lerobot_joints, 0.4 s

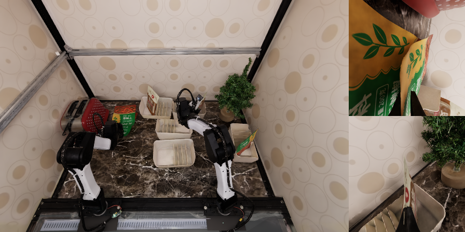R joints 25 121 88 5 56 41, 555 -207 179, 80 -55 -26, -60 -74 -28, 0. L joints -5 110 44 38 -8 -95, 479 310 46, 87 10 -49, 48 6 87, 11. Camera -123 -58 889, 63 0 -78, 0 -100 0
{"right_j1.pos": 25.3, "right_j2.pos": 120.9, "right_j3.pos": 88.1, "right_j4.pos": 5.1, "right_j5.pos": 55.5, "right_j6.pos": 40.5, "right_grip.pos": 0, "left_j1.pos": -4.6, "left_j2.pos": 110.4, "left_j3.pos": 44.2, "left_j4.pos": 37.5, "left_j5.pos": -7.6, "left_j6.pos": -94.6, "left_grip.pos": 11}

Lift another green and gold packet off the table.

{"right_j1.pos": 24.7, "right_j2.pos": 119.5, "right_j3.pos": 84.8, "right_j4.pos": 7.3, "right_j5.pos": 54.7, "right_j6.pos": 40.5, "right_grip.pos": 34, "left_j1.pos": -4.5, "left_j2.pos": 110.5, "left_j3.pos": 44.3, "left_j4.pos": 37.7, "left_j5.pos": -6.9, "left_j6.pos": -94.0, "left_grip.pos": 0}
